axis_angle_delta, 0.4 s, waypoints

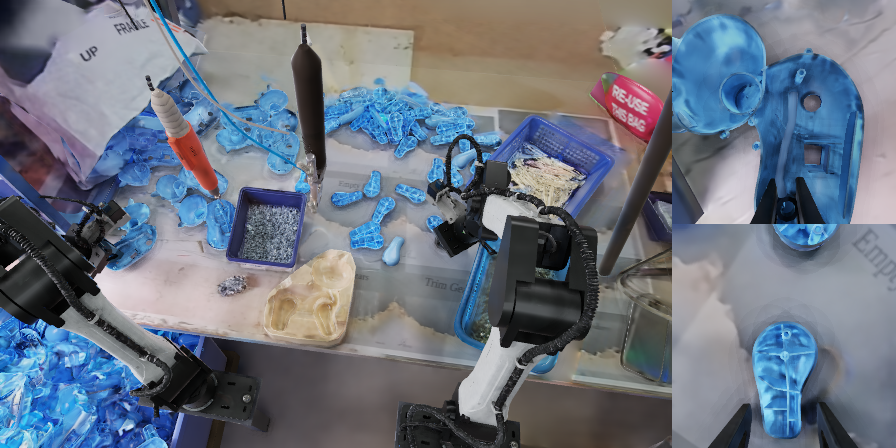R 385 -199 14, 24 22 -95, 67 -75 0, 46. L 235 491 27, 42 -21 -89, -52 -85 -5, 13. Camera -78 -44 851, 48 9 -87, 16 -99 -2

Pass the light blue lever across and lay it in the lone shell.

right position: -0.2 0.1 -0.2; rotation: 0.83 0.52 0.21 0.4; gripper: 1.2
left position: 0.1 -1.0 -0.6; rotation: -0.86 -0.50 0.00 2.3; gripper: 2.8
